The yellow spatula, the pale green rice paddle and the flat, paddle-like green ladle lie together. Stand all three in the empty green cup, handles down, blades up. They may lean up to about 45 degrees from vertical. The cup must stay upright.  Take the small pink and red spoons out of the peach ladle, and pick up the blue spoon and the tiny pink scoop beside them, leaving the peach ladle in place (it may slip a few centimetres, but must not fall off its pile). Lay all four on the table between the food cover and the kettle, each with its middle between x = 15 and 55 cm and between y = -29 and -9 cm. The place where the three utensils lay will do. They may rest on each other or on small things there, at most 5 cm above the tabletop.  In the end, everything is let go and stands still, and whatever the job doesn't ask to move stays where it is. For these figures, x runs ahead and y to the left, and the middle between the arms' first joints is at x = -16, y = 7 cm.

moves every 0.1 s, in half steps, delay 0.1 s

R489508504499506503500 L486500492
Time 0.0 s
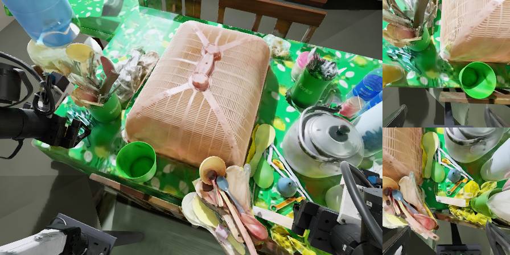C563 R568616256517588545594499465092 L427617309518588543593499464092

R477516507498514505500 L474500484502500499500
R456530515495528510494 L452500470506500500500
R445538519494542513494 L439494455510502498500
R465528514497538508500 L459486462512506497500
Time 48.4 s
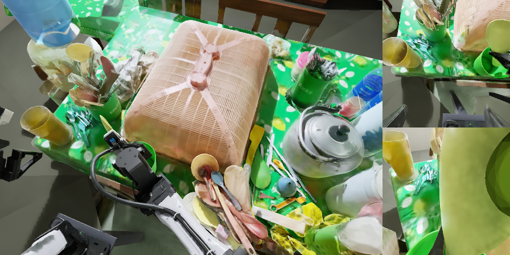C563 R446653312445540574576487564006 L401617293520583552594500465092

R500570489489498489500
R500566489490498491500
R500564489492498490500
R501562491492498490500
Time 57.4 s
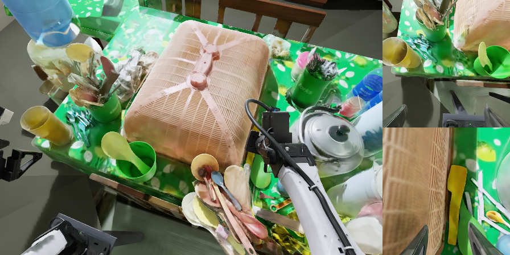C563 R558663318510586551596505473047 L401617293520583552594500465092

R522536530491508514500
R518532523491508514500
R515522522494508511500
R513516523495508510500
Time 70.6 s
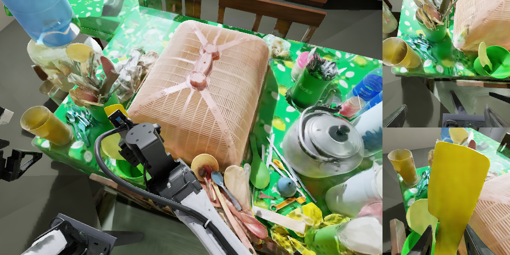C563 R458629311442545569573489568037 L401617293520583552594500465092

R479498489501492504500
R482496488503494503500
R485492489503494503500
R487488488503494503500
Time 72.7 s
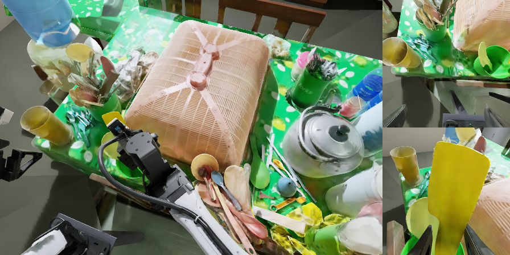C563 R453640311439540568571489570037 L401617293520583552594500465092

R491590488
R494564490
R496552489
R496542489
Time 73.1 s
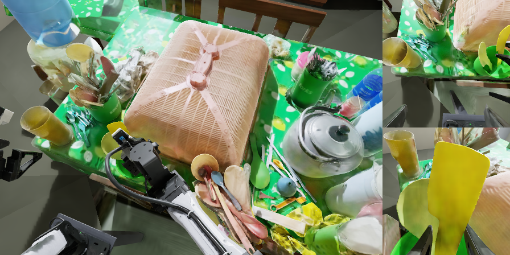C563 R452652311439541567570489571037 L401617293520583552594500465092

R496544491
R498540490
R498536490
R498530490
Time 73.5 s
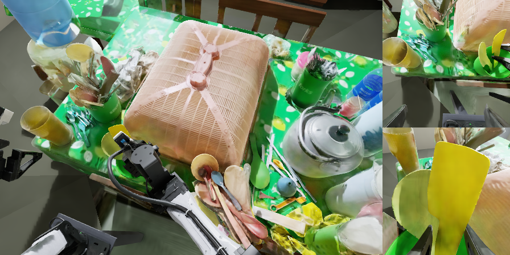C563 R451656311439541567570489571037 L401617293520583552594500465092

R498530490
R499534487
R500532489
R500530489
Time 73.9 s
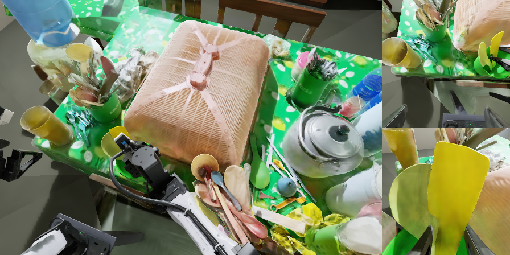C563 R451658311438541567570489571037 L401617293520583552594500465092

R500528489
R500524489
R500524489
R500524489
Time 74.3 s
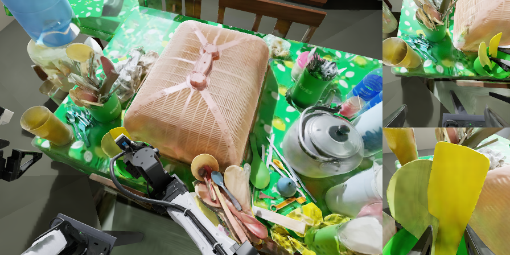C563 R451659311438540568570489571037 L401617293520583552594500465092

R500524489
R500524489
R501518491
R500508494
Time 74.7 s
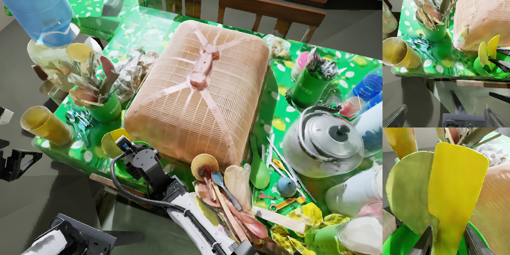C563 R451662310438542567570489571037 L401617293520583552594500465092

hold
R500496500
R500496500
R500496500
R500496500
R500496500
R500496500
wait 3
R500496500502500499516
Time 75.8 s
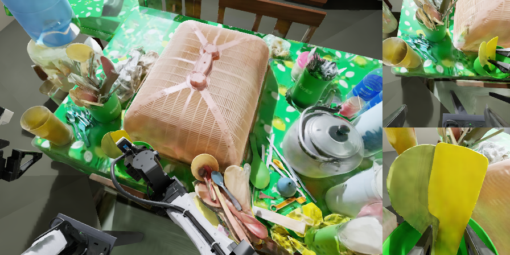C563 R451663310438542567570490571037 L401617293520583552594500465092

R500496500502500499516
R502496499500500500509
R503498501
R503498501
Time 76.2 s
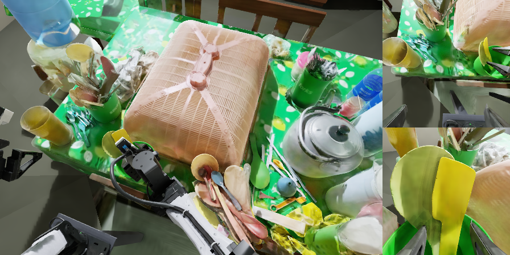C563 R450663309438542566570490571052 L401617293520583552594500465092

R503498501
R503498501
R503498501
R503498501
R503496501
R503496501
R503498501
R503498501
R503498501
R503498501
hold
R503496501
R503498501
R503496501
R501482504503500503500
R500468504506500504500
R497438508512502508500
R494408513516502513500
R505380517517504515500
R515354522517508517500
R513356523517508517500
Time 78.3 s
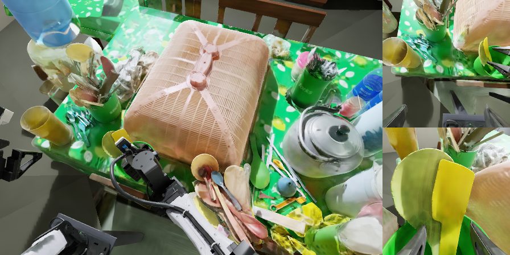C563 R450661309438541567570490571052 L401617293520583552594500465092

R540342530515514516500
R571346534506522510500
R565368535506520510500
R570364537510522513500
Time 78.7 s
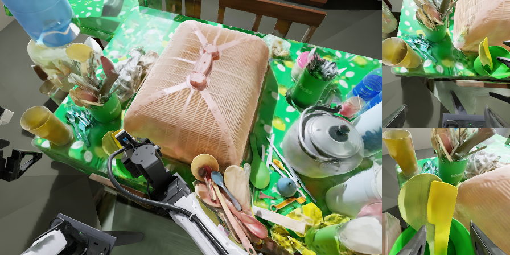C563 R455650311441542569573491567052 L401617293520583552594500465092

R572378530504522511500
R584384527501524508500
R571384528506522510500
R576380524508524510500
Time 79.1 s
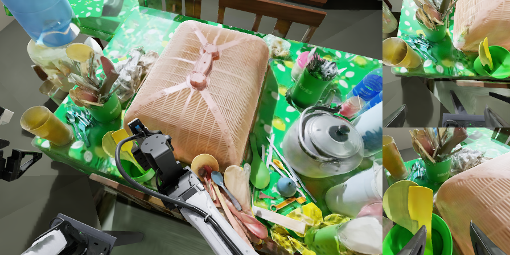C563 R466643314449546573580494560052 L401617293520583552594500465092

R582388517504526509500
R595390517501528508500
R575394520508524510500
R577398515508524510500
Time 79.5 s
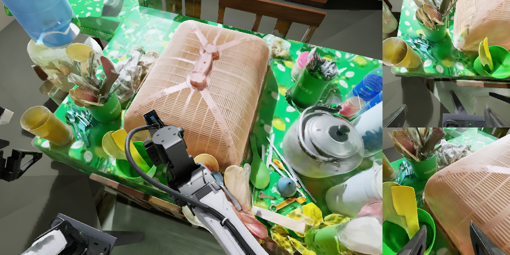C563 R477638315458551575586496551052 L401617293520583552594500465092

R584410506506526509500
R598414504503528507500
R579416505506524509500
R579432499503524507500
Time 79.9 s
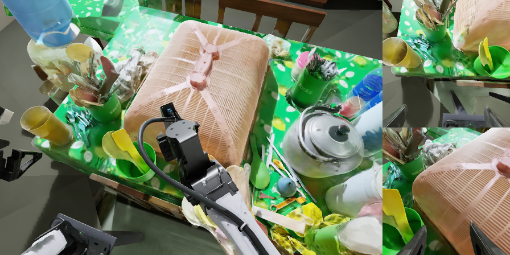C563 R488633316466554577591498541052 L401617293520583552594500465092

R583444493500526504500
R601450488499530503500
R585450492501524504500
R586460488501524504500
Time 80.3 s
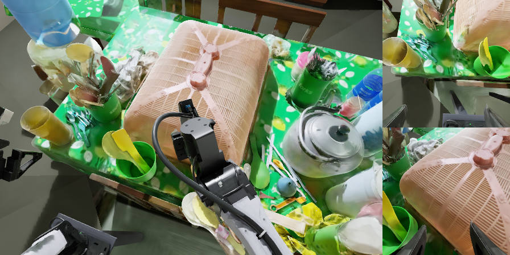C563 R499630314475557578595499531052 L401617293520583552594500465092

R587476481497526503500
R602484475494530500500
R585478482496526501500
R586474484499526503500
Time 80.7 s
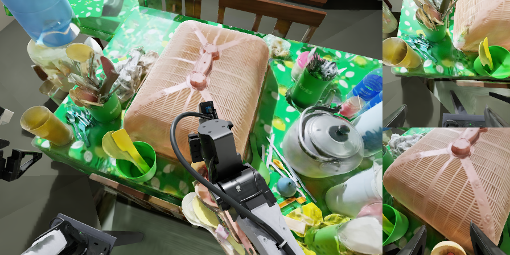C563 R511631312485562577598500520052 L401617293520583552594500465092

R591480479496526501500
R602486475494528500500
R584480480498524501500
R583484481499520503500
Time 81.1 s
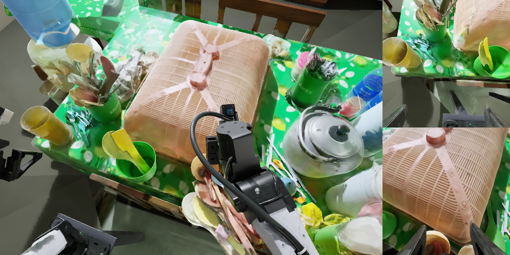C563 R523633309494566575600500508052 L401617293520583552594500465092

R586492477497518503500
R597500473493520503500
R571492479495514504500
R565496479498508505510
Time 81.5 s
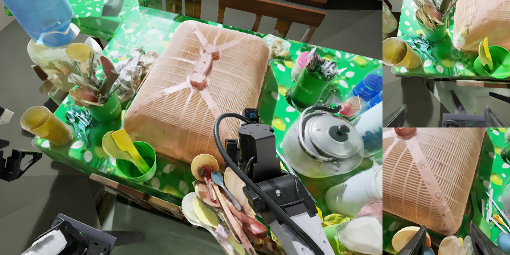C563 R537636306503570571600499497052 L401617293520583552594500465092

R567504478496506506510
R579512476494504507505
R560502483496500506500
R553508481496494506510
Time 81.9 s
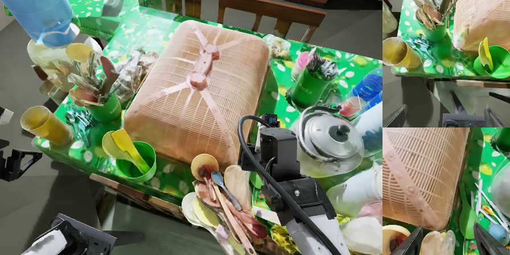C563 R548641303506574567600501490062 L401617293520583552594500465092

R555514481497490508510
R565526479493490509505
R548512485498490507500
R537518490498486507509
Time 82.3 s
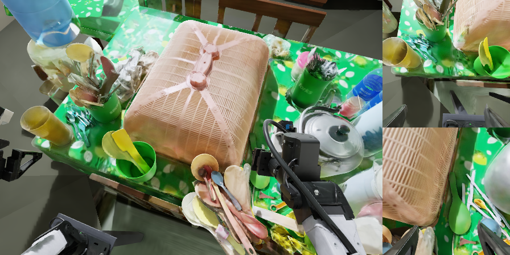C563 R558647301504578562599503489071 L401617293520583552594500465092

R535532491497482508509
R541540490494484507500
R536556494493484505505
R526572496491484506505
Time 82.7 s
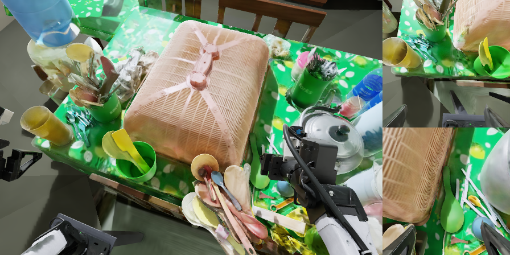C563 R566653298499581559600507493081 L401617293520583552594500465092

R517564495491486504500
R508566499490488502500
R501564504494490500500
R501556502494492500500
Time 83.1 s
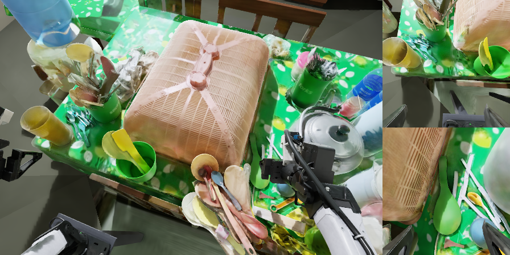C563 R569664298495583555600507497084 L401617293520583552594500465092

R497554499492494501500
R497544503496494500500
R495542504496494500500
R496540501495496498500
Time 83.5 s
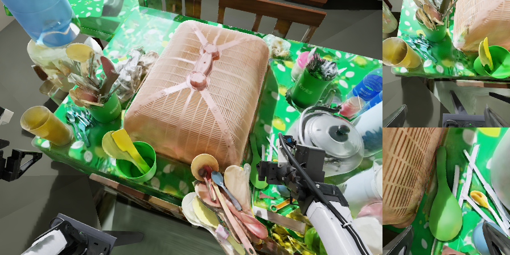C563 R569672298495585552600507498084 L401617293520583552594500465092

R496532501497496497500
R496520501
R494518502
R494520502497496499500
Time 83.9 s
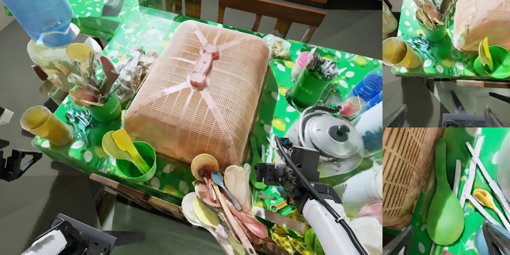C563 R568676298495586551600508498084 L401617293520583552594500465092

R494524502497496497500
R494526502497496497500
R494522502
R496516501
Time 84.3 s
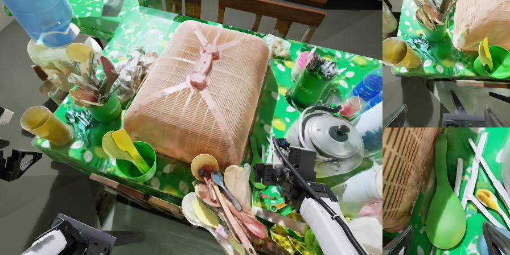C563 R568679298494587550600507498084 L401617293520583552594500465092

R498510501
R498508501
R498506501
R498506501
R498506501
R499506503
R499504503
R499504503
R499504503
R499504503
R499504503
R499504503
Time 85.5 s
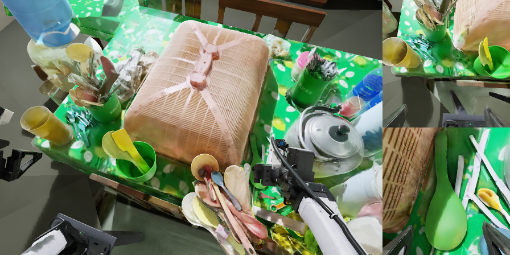C563 R568680298495587549600507499084 L401617293520583552594500465092

hold
hold
hold
hold
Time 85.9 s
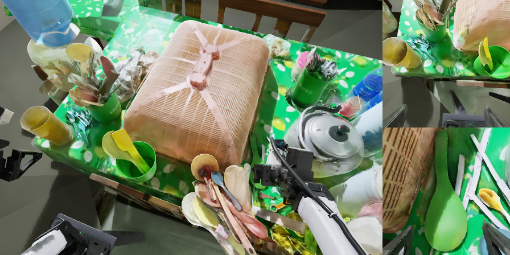C563 R568681298495587549600506499084 L401617293520583552594500465092

R499506503
R497512503499500498500
R496524500
R495532498498500494500
R494538496498500494500
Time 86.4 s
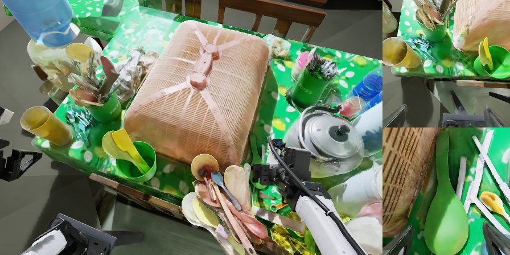C563 R567682299495587550600505500084 L401617293520583552594500465092

R496538495496502495500
R498528494
R500522496497502497500
R501520497
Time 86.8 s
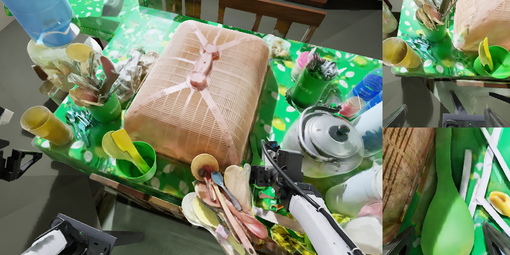C563 R566687300497587549600503501084 L401617293520583552594500465092

R499522496
R498522494497502497500
R498522494
R499520496
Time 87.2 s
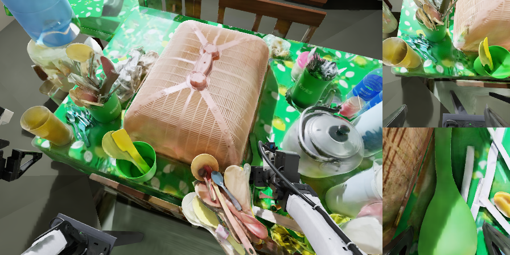C563 R566690300499587549600501501084 L401617293520583552594500465092

R500516496
R500510494
R500506496
R500506496
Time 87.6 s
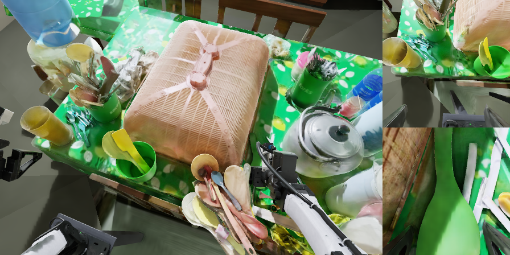C563 R566692300500587549600500501084 L401617293520583552594500465092

R500504496
R500504496
R500506494
R500506494
R500506494
R500504494
R500504494
R500504494
R500504494
R500504494
R499502498500500500500
R500500500
R500500500500500500495
R500500500500500500495
R498500501500500500494
R498500501501500502494
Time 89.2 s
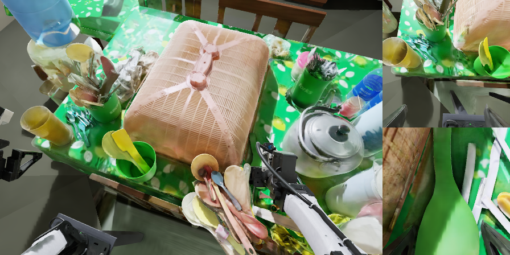C563 R566692300500587549600499500079 L401617293520583552594500465092

R498500501501500502494
R496500501501500502494
R498500501501500502495
R498500501501500502495
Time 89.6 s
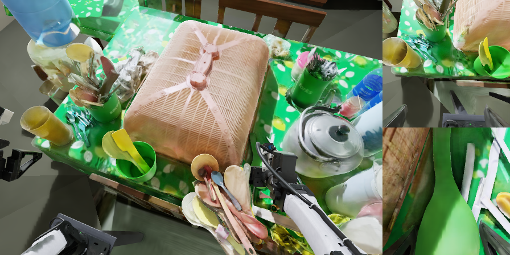C563 R566692300501587549600499500075 L401617293520583552594500465092

R498500501501500502507
hold
hold
hold
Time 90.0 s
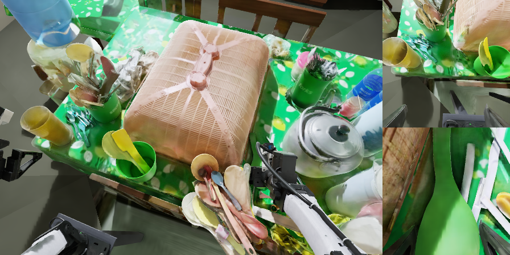C563 R566692300501587549600499500075 L401617293520583552594500465092

R503492501
R507484502503500503500
R515462505508500503500
R524442506511500506500
R524404508513498506500
R529370514516498502500
R522328528521498498500
R519348542526496496500
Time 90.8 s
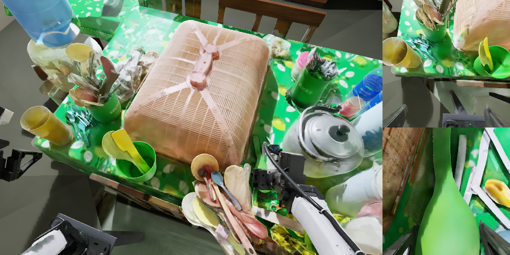C563 R568686296499589545600502499075 L401617293520583552594500465092

R519336542526498496500
R511336522520500496500
R511360522522502496500
R504338522528504494500
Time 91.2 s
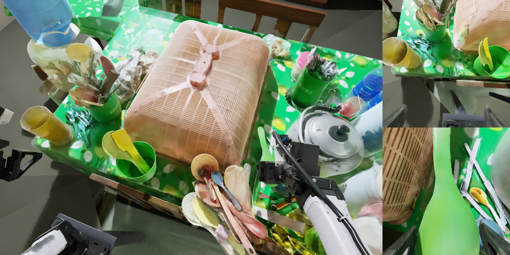C563 R569670298499588548600502499075 L401617293520583552594500465092

R491334506526510494500
R481318495529518493500
R484346502530514495500
R477356496531516492500
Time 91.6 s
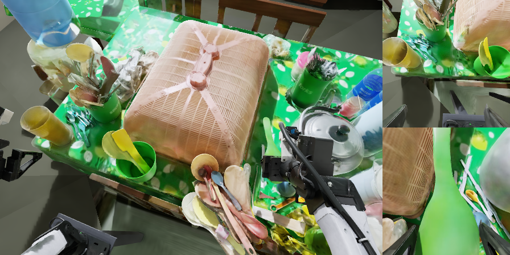C563 R566652297501585553600501497075 L401617293520583552594500465092

R471370486526516490500
R457374484524510484500
R460366492529504480500
R468384500527496475500
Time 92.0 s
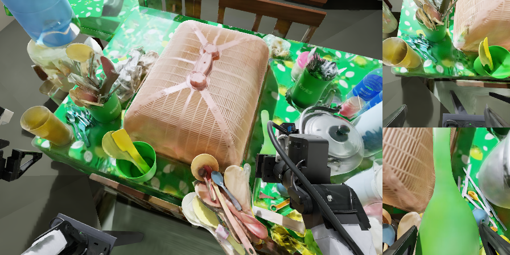C563 R557640294506582558600496494075 L401617293520583552594500465092

R470404501520488469500
R472418505517480466500
R471422507515474462500
R469428510513470461500
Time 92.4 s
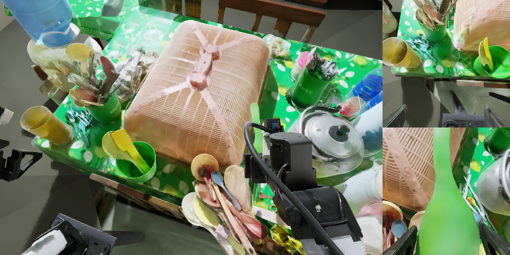C563 R550633294511578562599484502075 L401617293520583552594500465092

R468434511510468460500
R467442515509468458500
R467448515507468458500
R465448514507468457500
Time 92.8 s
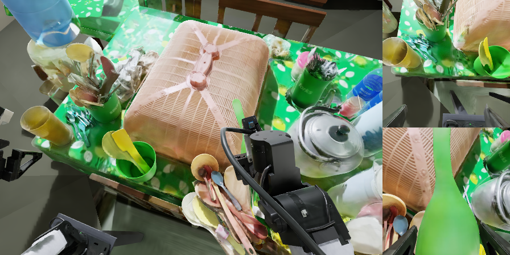C563 R542628295513574566593467519075 L401617293520583552594500465092

R465446514507468458500
R465444514507466458500
R466446513507468458500
R466446513507468458500
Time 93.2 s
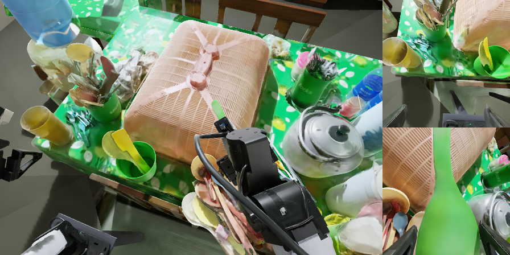C563 R534625297514572568580451536075 L401617293520583552594500465092

R465446514507466458500
R465446514507466458500
R465446514508466460500
R464446512506468461500
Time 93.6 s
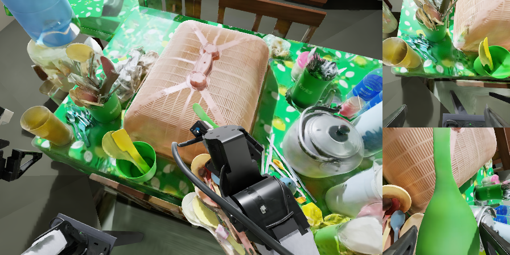C563 R526623298514570570562438549075 L401617293520583552594500465092

R464448512505468459500
R462448513508466460500
R461448511508466460500
R462450506508468460500
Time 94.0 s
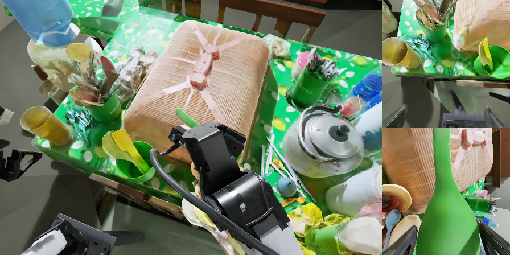C563 R518620300513568572540430559075 L401617293520583552594500465092

R459450505510468460500
R458454502509468458500
R459456499509468458500
R459458495511470457500
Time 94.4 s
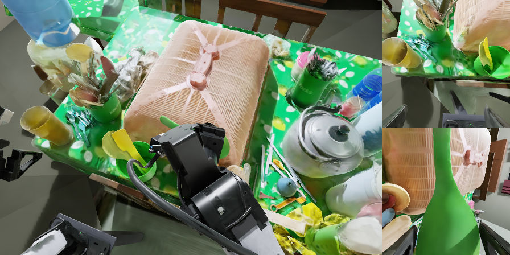C563 R510618300512565575515424563075 L401617293520583552594500465092

R458458493512470459500
R456456492514472458500
R454456492516472459500
R453456490517472461500
